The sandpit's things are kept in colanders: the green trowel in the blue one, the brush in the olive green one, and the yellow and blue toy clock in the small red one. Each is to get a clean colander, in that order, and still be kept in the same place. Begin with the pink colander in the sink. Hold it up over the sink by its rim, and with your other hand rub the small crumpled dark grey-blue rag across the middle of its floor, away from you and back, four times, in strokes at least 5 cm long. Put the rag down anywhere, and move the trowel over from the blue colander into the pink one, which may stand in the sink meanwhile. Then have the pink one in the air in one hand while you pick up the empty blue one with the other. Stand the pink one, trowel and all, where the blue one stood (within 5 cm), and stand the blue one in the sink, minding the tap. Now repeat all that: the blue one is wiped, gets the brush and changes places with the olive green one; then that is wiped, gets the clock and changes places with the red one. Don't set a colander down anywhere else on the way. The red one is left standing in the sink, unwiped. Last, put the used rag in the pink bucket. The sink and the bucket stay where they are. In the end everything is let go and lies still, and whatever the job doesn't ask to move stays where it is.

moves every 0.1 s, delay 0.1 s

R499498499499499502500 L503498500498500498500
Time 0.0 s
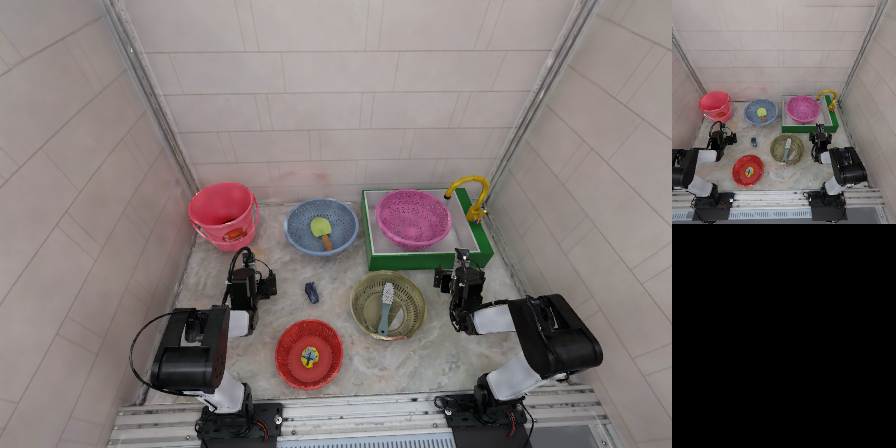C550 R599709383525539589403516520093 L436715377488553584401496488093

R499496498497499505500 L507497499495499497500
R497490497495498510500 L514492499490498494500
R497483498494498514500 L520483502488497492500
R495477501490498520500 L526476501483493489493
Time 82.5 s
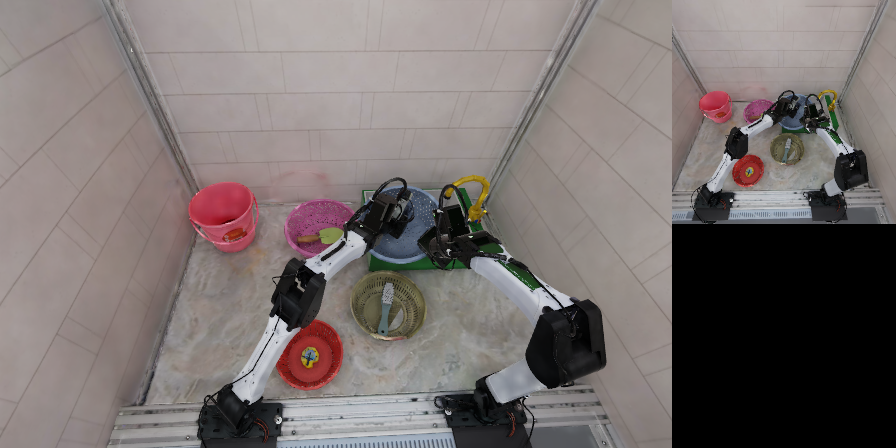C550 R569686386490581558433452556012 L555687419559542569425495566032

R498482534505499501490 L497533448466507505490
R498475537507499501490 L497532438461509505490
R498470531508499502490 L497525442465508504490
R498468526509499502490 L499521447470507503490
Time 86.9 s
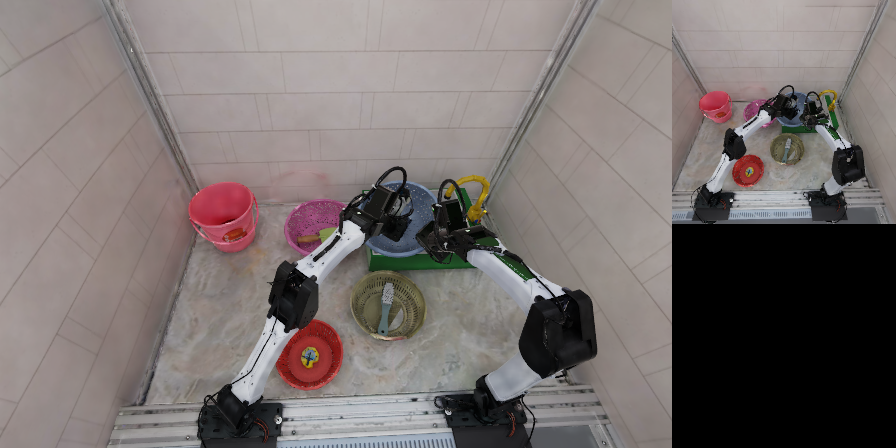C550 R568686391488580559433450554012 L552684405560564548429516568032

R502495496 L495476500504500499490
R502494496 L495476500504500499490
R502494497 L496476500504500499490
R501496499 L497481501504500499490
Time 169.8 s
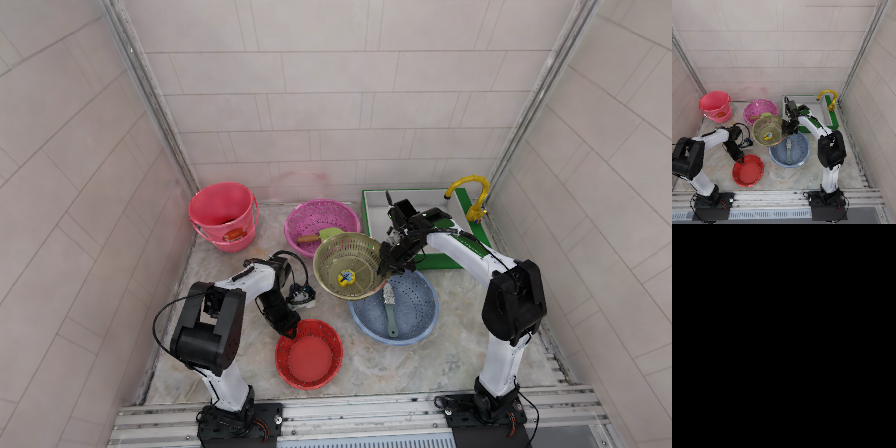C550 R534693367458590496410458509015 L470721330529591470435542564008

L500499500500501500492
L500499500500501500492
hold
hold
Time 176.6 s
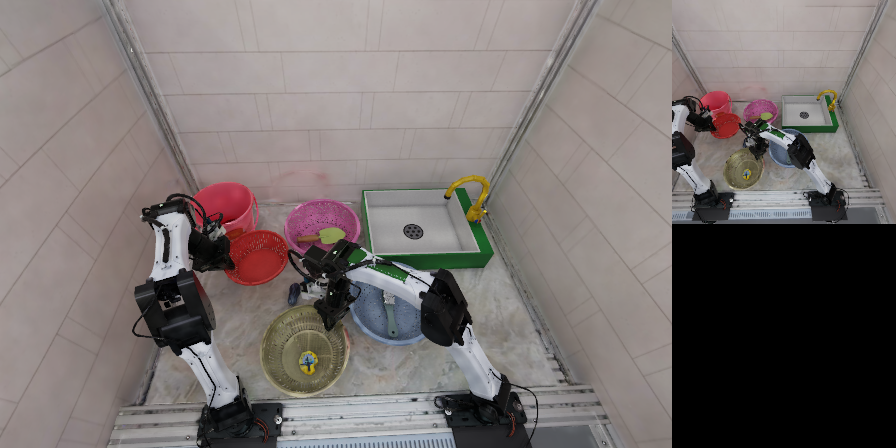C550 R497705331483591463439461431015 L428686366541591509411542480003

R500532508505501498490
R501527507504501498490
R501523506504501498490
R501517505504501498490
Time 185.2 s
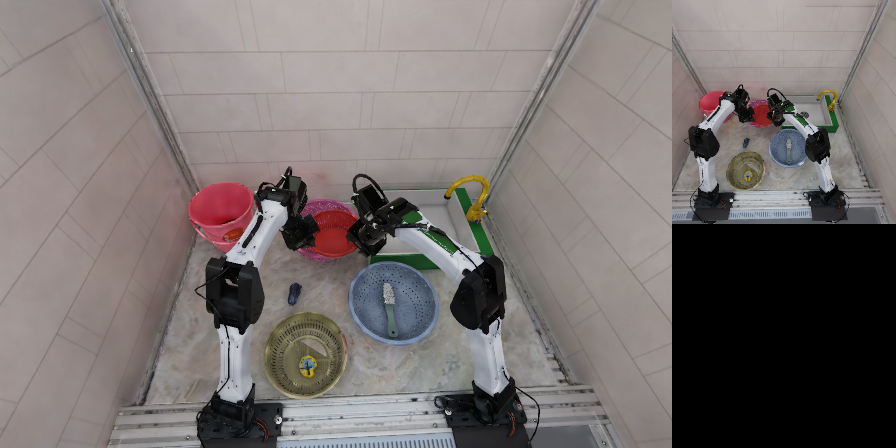C550 R515687387468591527430458558040 L484689388536592514416538462003

R496501500501499499487
R496498503501499500487
R497498503501500499467
R498497504501500500473
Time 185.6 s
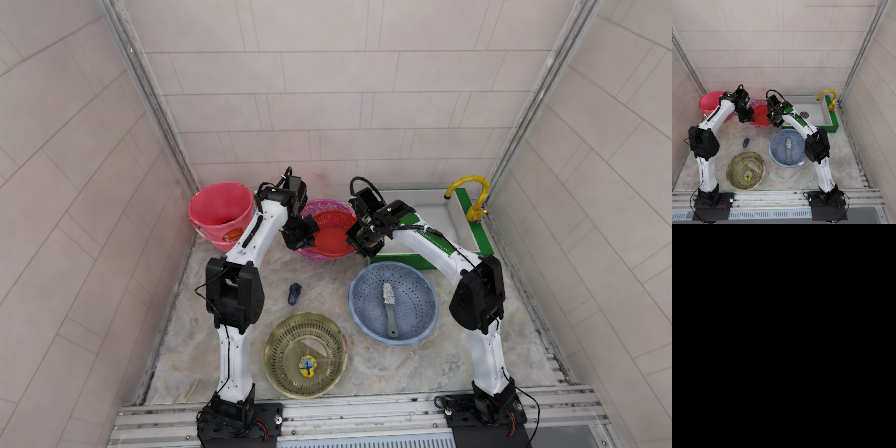C550 R514689386468591526429459557019 L484689388536592514416538462003

R499495503501500500490
R501496502
R501496502
R501496502
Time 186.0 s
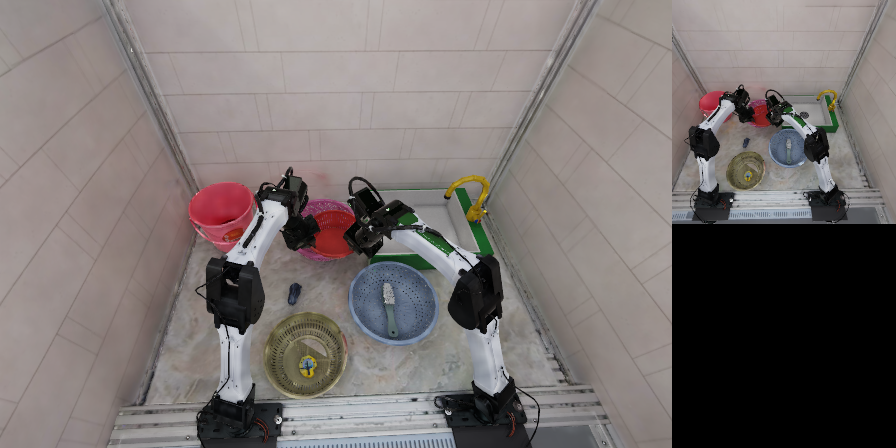C550 R514689386468591526429459557002 L485689387535592514416538462003

R501496502
R501496502
R500497502
R500497502
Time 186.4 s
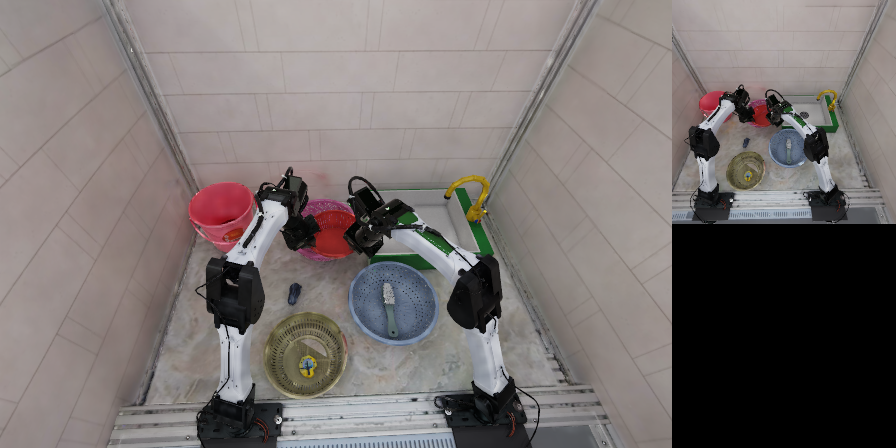C550 R514688386469591526428460557002 L485688387536592514416538462003

R500497502
R500497502
R499498501
R499498501
R499498501
R499498501
R499498501
R499498501
R499498501
R498498500
R499498501
R499498501
R499498501
R498498500
R499498501
R499498501
R499498501
R499498500
R499498500
R499498500
hold
L500500500500499500531
L500501500500499500531
L498496499500500500521
R503501496 L497492497
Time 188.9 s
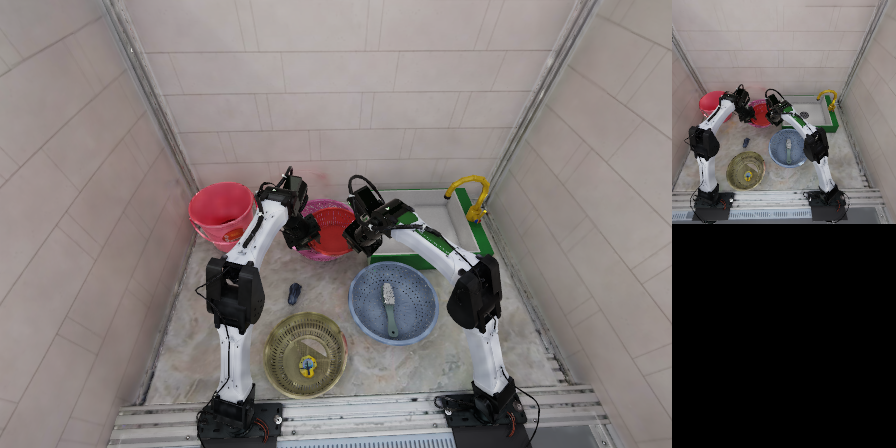C550 R513688387467590528430457557002 L485688388536592515416539462032

R504502495498499498499 L493482495
R504502495498499498499 L490472494
R504502495498499498499 L485465492
R503502496 L481464488
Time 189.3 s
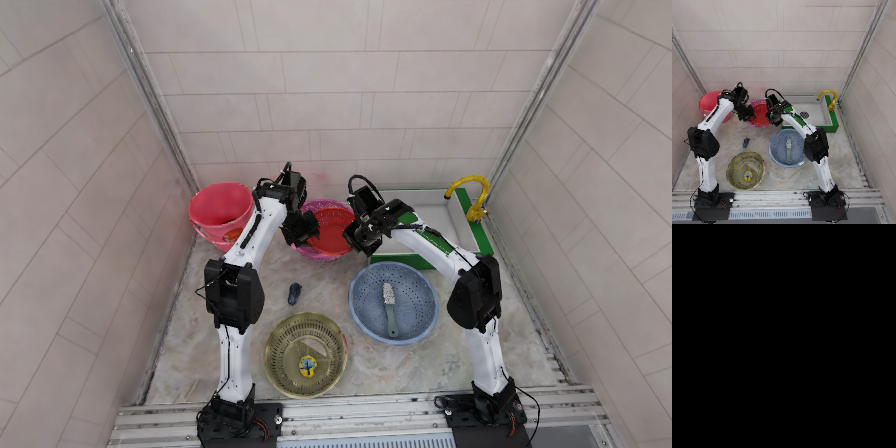C550 R513688387467590528430457557002 L484682388537592517417540462032

R502501497 L476477481499503502500
L473488476500505503500
R505498501500500500499 L468504471503507506511
R509495502500502500499 L465509471508509507511
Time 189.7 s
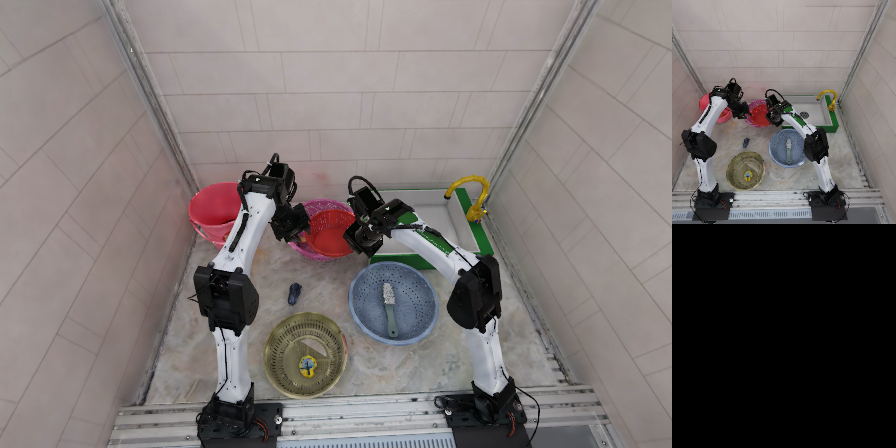C550 R514688386469591526429459557002 L477676385535592518416540462035

R518492504499505500499 L468520476513513509515
R527489506498508501499 L473528485517515510509
R540486510497512501499 L482542495518519512514
R547484511495515501499 L489551501518521514510
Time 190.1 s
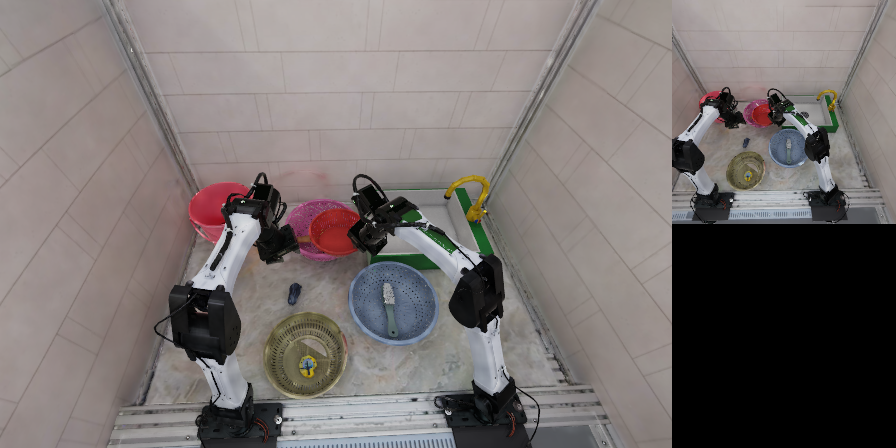C550 R518687388470592526431460560002 L468684373530593519410535472053

R555488511493519500499 L495551507518521514509
R560491511491521499499 L500547510517521514500
R564496510490524499499 L504536512517519512500
R566498509490525498499 L505528513516517511500
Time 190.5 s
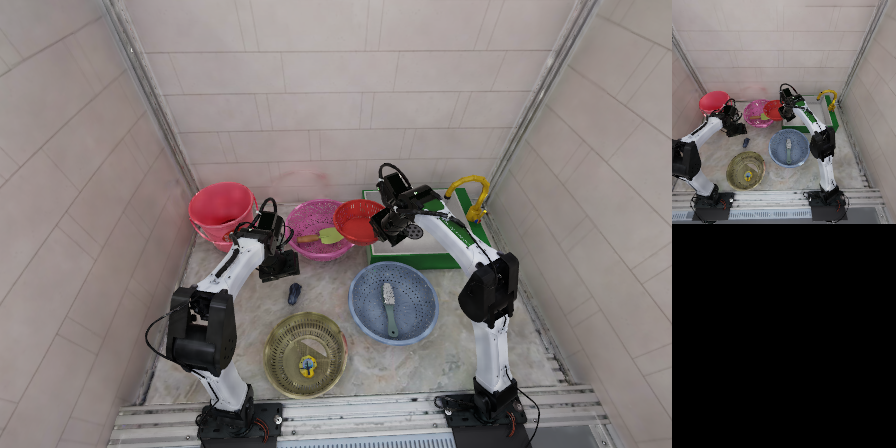C550 R536683394475593526443464574002 L466703370522595523403524491064

R565505509489526498499 L503520511513514509500
R564510509488526497499 L501514510510511507500
R560519510488526497499 L500507509507508505500
R557530510486525496499 L500505505505505503500
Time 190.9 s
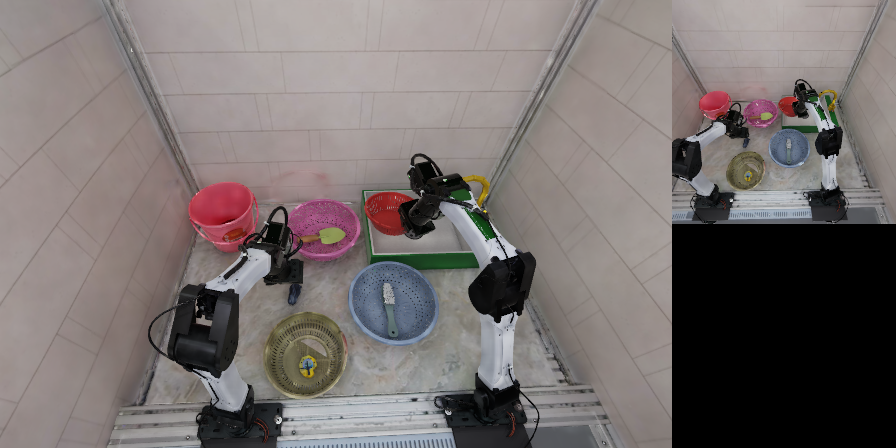C550 R556680399481595526465469588002 L467710372518594530402517504064

R549543508485523494499 L500504502503504502500
R543547507486521493499 L500505499501504502500
R532549503489517493499 L500503499500503502500
R524548500491513493499 L500503499500503502500
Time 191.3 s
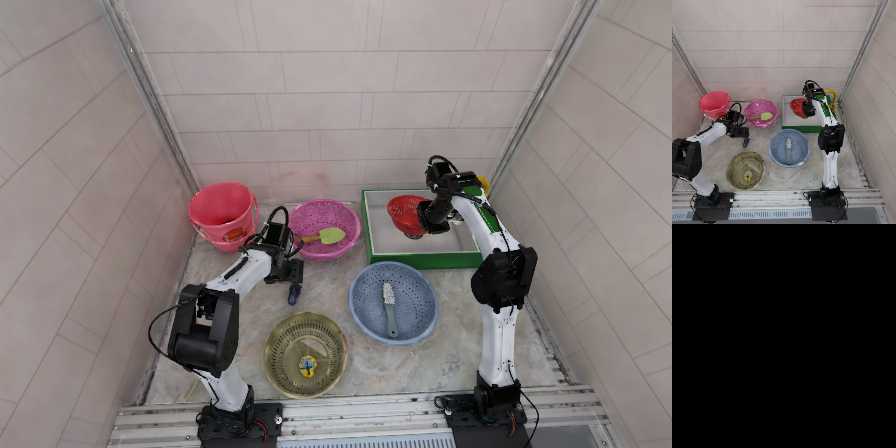C550 R571687403489597520484479596002 L466710373517593532401516507064

R516549499493509494499 L500503498
R511545501495506496499 L500503499
R509538503497505497499 L500503499
R508531504499504497499 L500502499
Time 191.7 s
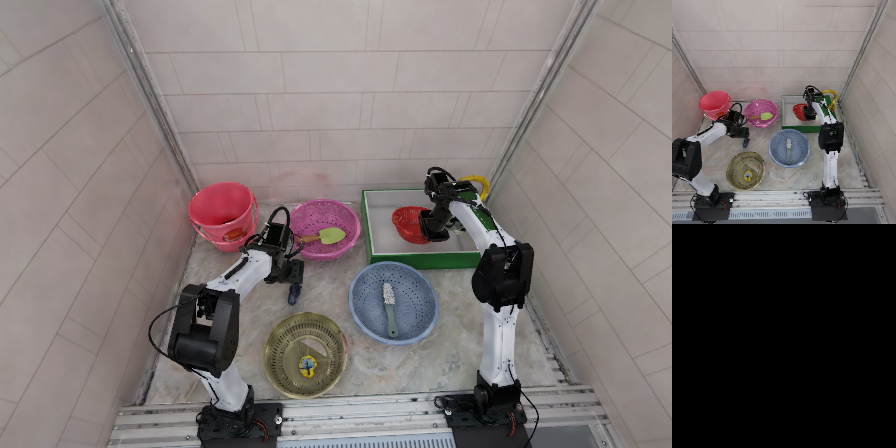C550 R574698402493599514489485598002 L466710373517593532401515509064

R507524503499504497499 L500502499
R507519501498503497499 L500502499
R507514500498503497499 L500502499
R507514498497503497499
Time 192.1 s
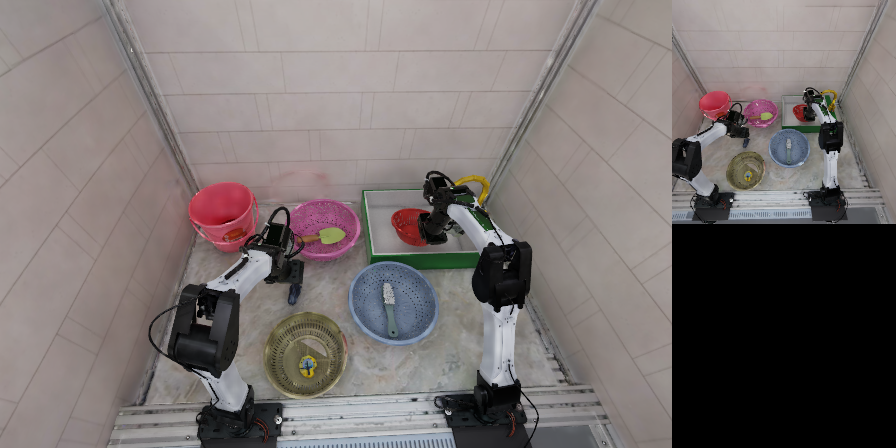C550 R574702403493599516490484598002 L466710373517593532401514509064

R507514498497503497535
R508514497497503497535
R507514497496503497524
R506512497497502498500
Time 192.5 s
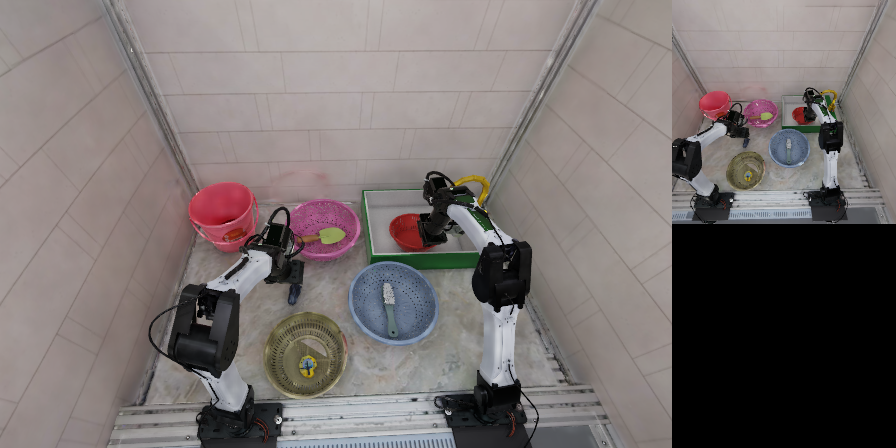C550 R575702403494599516491484598036 L466710373517593532401514509064

R503508498498501498500
R501507498
R500505499
R499504499
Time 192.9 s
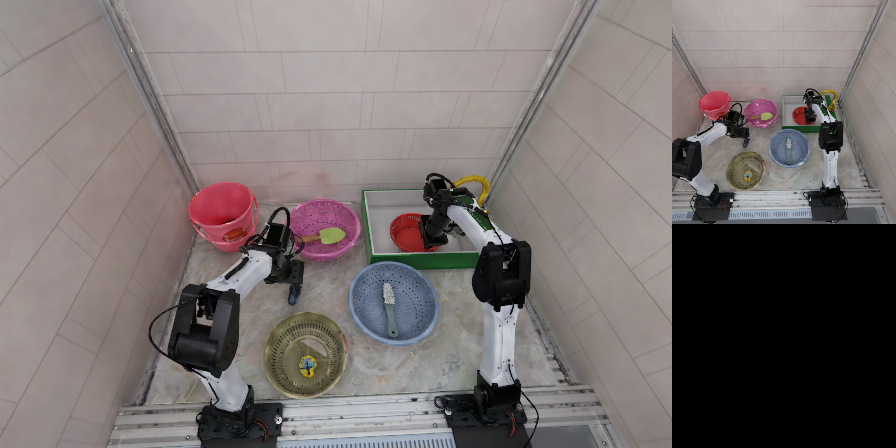C550 R576704403496599515492485599036 L466711373517593532401514509064

R499502499
hold
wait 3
R499495499 L501503496501501501500
R499490498 L501505492502502502500
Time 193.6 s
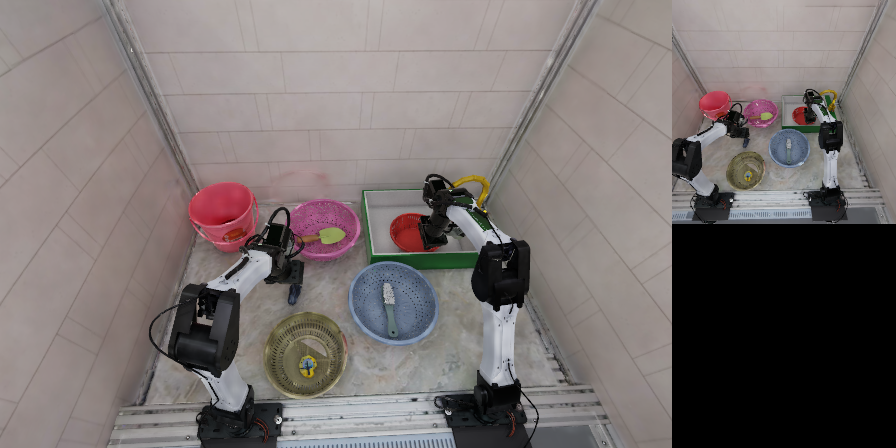C550 R576705403496599515492485599036 L466711373516593532401514509064

R500480497 L503512488504503503500
R501470497 L503514488507504504500
R501459496 L504515496509503503500
R501456492 L504513507510502501500
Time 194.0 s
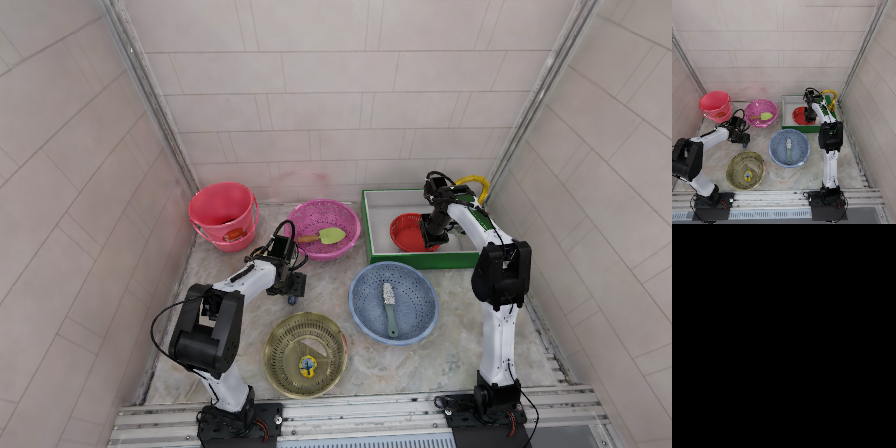C550 R576701403496599515492485599036 L467720365514595528401511512064

R504463483 L503508517510501500500
R506471475 L503508518509501499500
R509481468 L502506514506501500500
R511482464 L501503508504501500500
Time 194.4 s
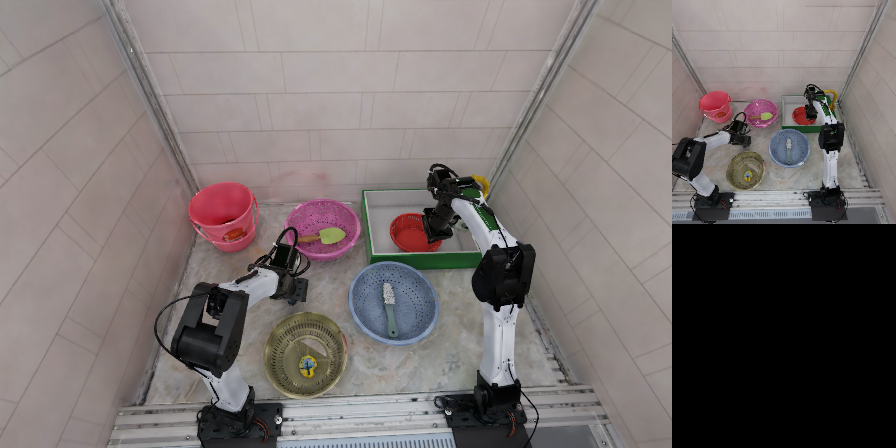C550 R577694400497599513492487599036 L468725367513593533401509513064

R511481471503499501500 L500498507504501500500
R509483482506498501500 L500496506503501500500
R505485494506498501500 L500497504502501500492
R502487499505498501500 L500497504502501500492
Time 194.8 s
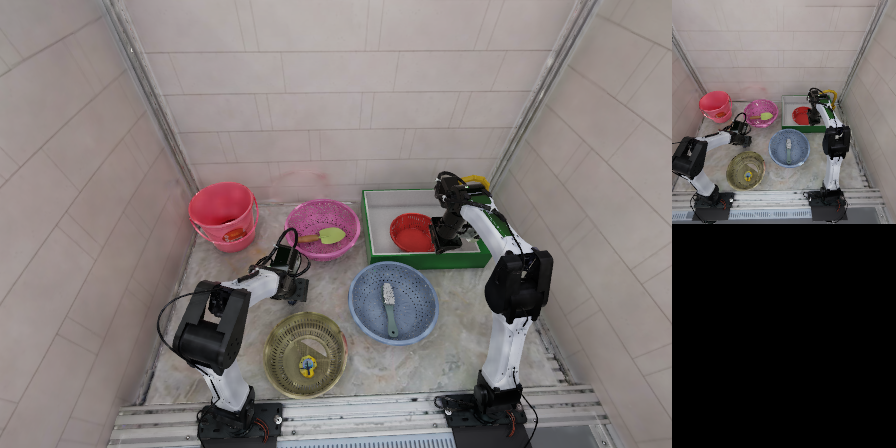C550 R580693390497600509493490599036 L468726368514593535401509513062

R500486502505498501500 L500497504
R500486502505499501500 L500497503
R500486501505499501500 L500498502
R500486501505499501500 L500498501
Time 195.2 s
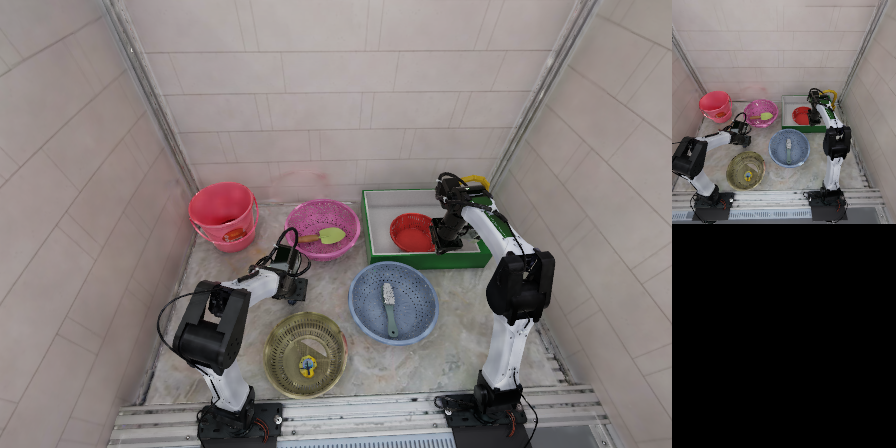C550 R581693390497599510492490599036 L468725368514592536401509515057

R500487500504499501500 L500498501501500500460
R500490500503499501500 L500498501500500500460
R500495500 L500498501500500500463
L500498501500500500468
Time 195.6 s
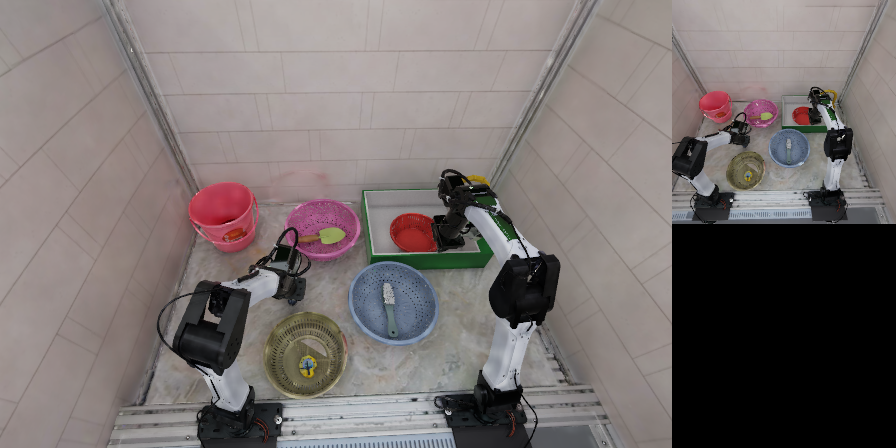C550 R581690390497599514491486599036 L468725369514592536402509515033

L500498501500500500468
L500498500500500500468
hold
hold
hold
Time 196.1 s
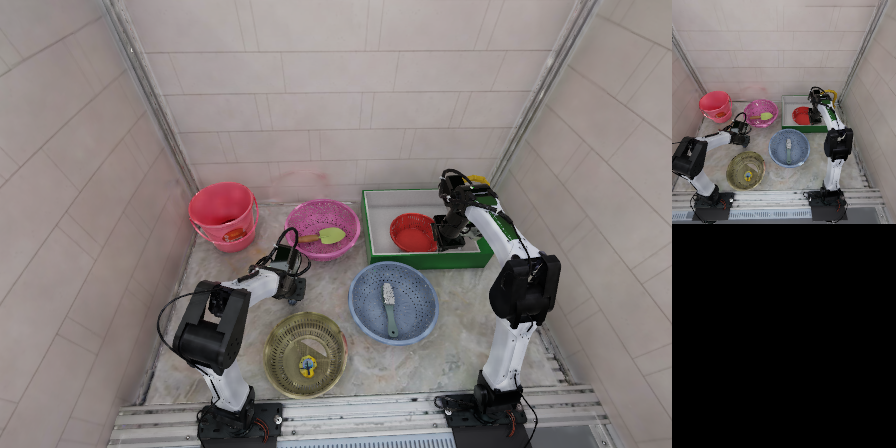C550 R581689390496599514491486599036 L468725369514592536402509515033

hold
L500498501
L500498501
L501498501
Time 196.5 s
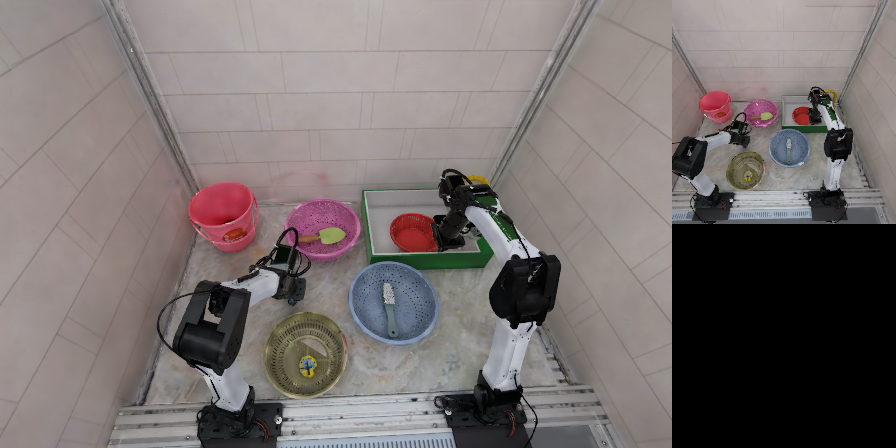C550 R581689390496599514491486599036 L468725368514593535402509515033

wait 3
L500494501
L500489501
L499478501
L498469501
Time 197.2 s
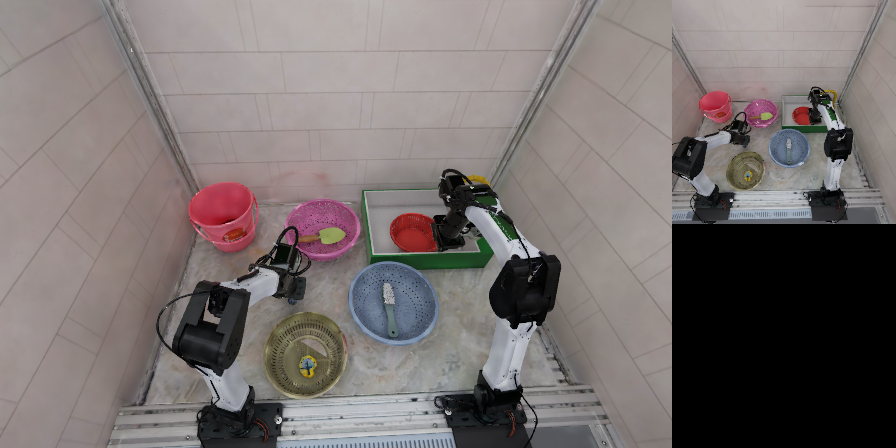C550 R581689390496599514491486599036 L468724369514593535402509515033

L492461505502498500490
L487457508502497501490
L474455516502494502490
L465454522502493502490
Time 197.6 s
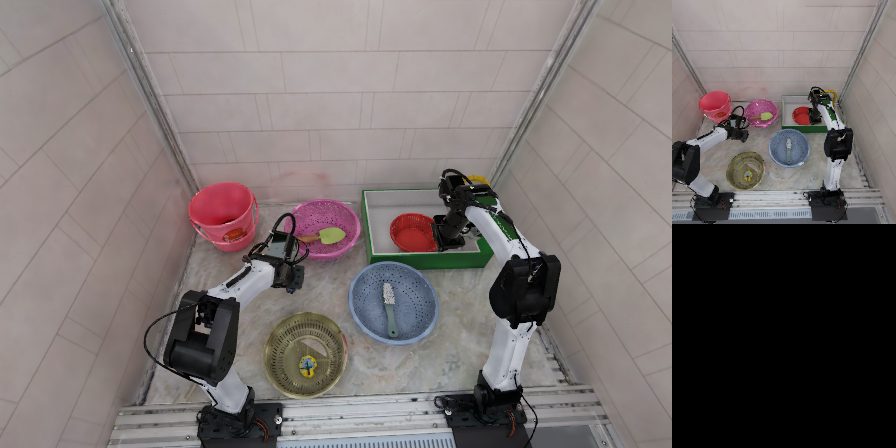C550 R581689390496599514491486599036 L467710373514590540401509514032

L457453528503492503490
L454454530504492504490
L454458533503492505490
L453465535502493505490
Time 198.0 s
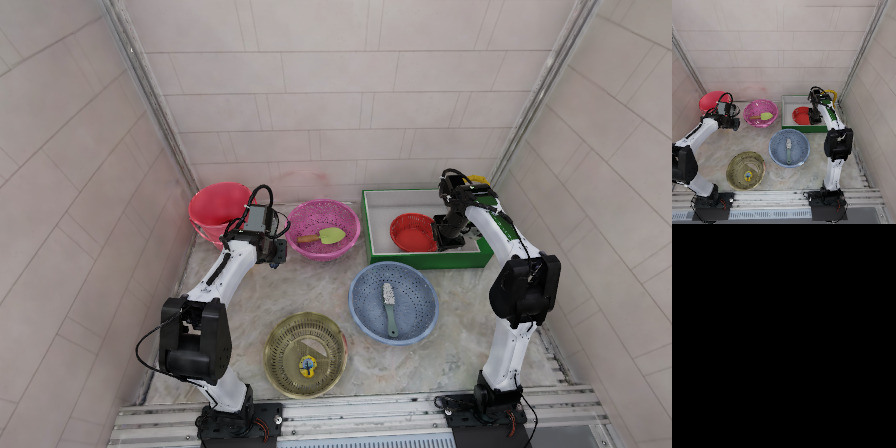C550 R581689390496599514491485598036 L454690385508586550400506504032

L452473538501494505490
L450477538500494505490
L449478541501495506490
L449479543501495506490
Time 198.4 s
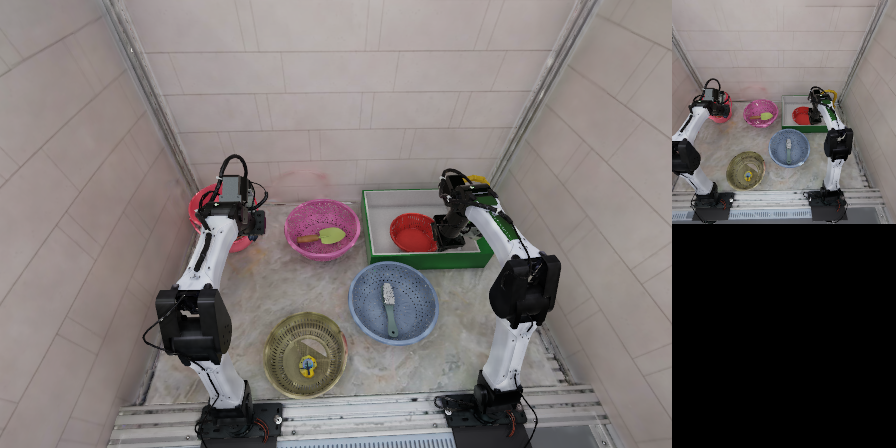C550 R581689390496599514491485598036 L438675399499582557400502496032

L450489543501496506490
L451498541500496505490
L456515536498497505490
L460526533497497504490
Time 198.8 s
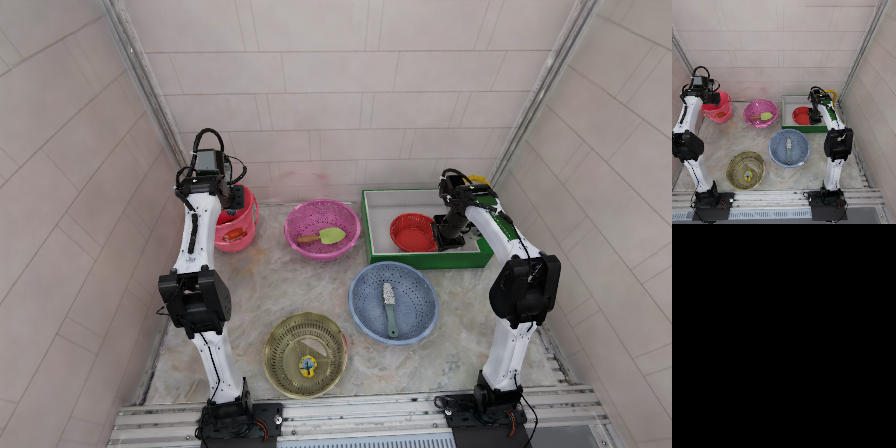C550 R581689390496599514491485598036 L421664413490577563401496489032

L466541525495498503490
L470549521494498501490
L475558516492498500490
L479562517492498499490
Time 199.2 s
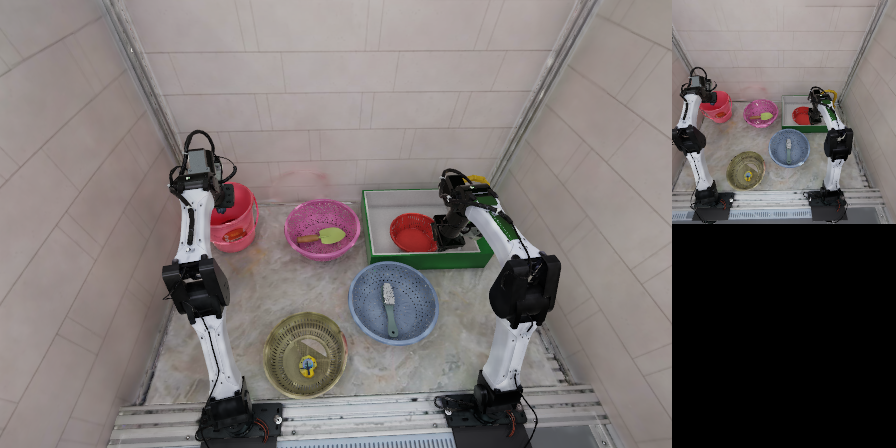C550 R581689390496599514491485598036 L410673420486579559401493486032

L484566523495499499490
L487569529
L488566532
L488567531
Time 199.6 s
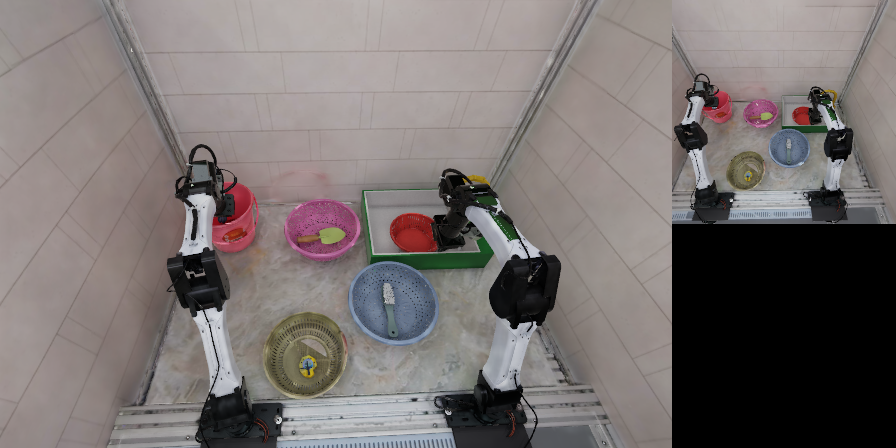C550 R581689390496599514491485598036 L406690424487583554401493486032

L489561527
L489553523
L490540519
L491529518503500501490
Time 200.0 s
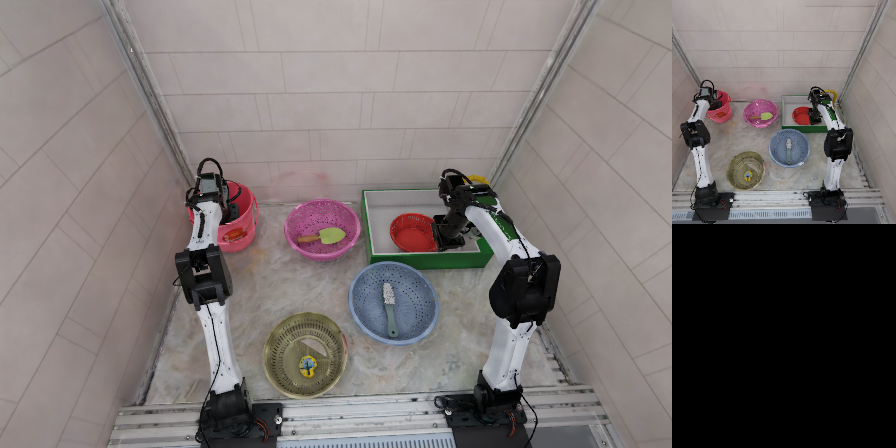C550 R581689390496599514491486599036 L405707430487584552401494486032

L492518515504500501516
L494513511503500501516
L494512508502499500515
L495514506
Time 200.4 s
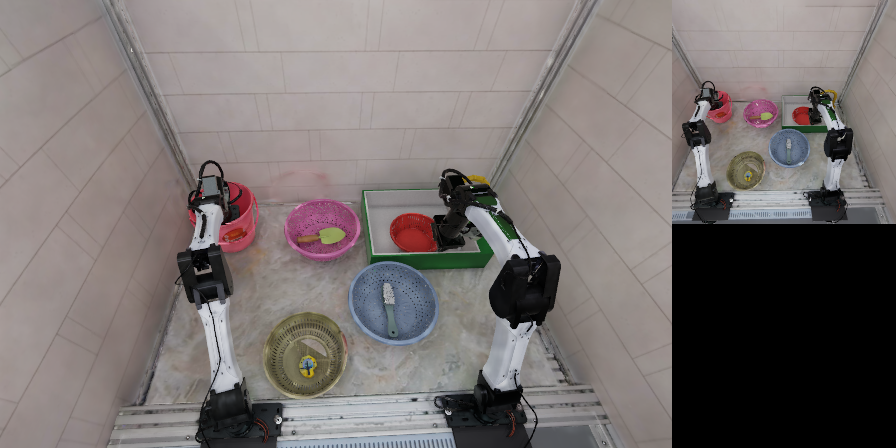C550 R581689390496599514491486599036 L404709433487583554401493486047

L495514506
L495515505
L495515503
L497511501
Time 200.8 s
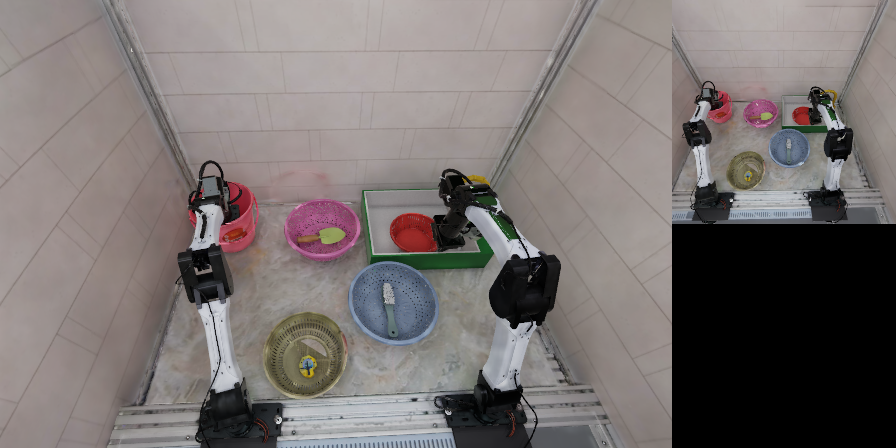C550 R581689390496599514491486599036 L403710434486583555401493486047

L499505501
hold
hold
hold
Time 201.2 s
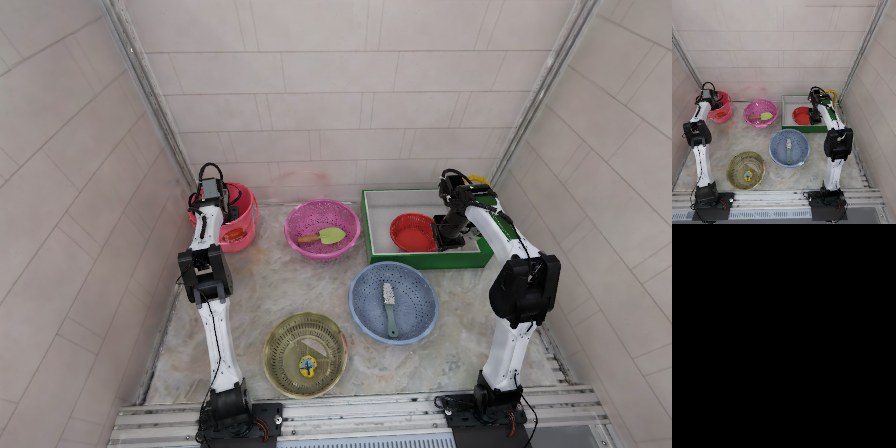C550 R581689390496599514491486599036 L402712434486583555401493485047

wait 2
L502496498
L502491496
L504481491
L505471487
L507456480
L509439475
L511419470
L512411466
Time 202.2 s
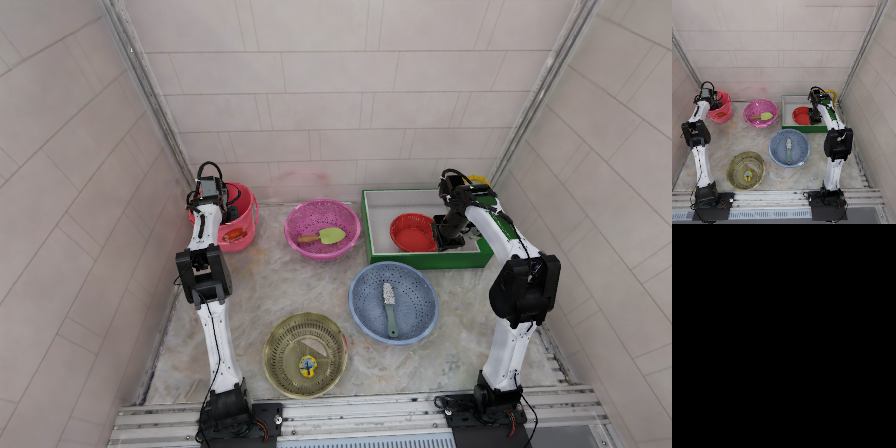C550 R581689390496599514491486599036 L403707430486584553401493486047

L513416460
L514424457
L515436449499500498500
L515445441
